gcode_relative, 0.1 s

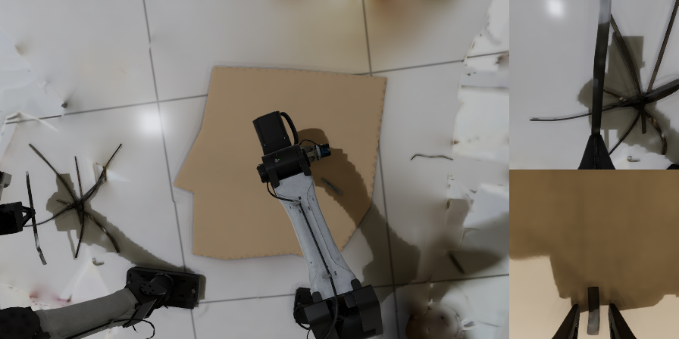R 372 -44 21, 0 1 -100, -94 -34 0, 29. L 176 562 83, -2 -3 -100, 26 -97 2, 3. Camera 397 -13 746, -8 4 -100, 11 -99 -5

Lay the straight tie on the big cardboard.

T1 G91 G1 X0.0 Y0.0 Z0.0 A0.0 B0.0 C0.0 S28.3
T2 G91 G1 X0.0 Y-0.5 Z-0.1 A0.0 B0.0 C0.0 S0.0
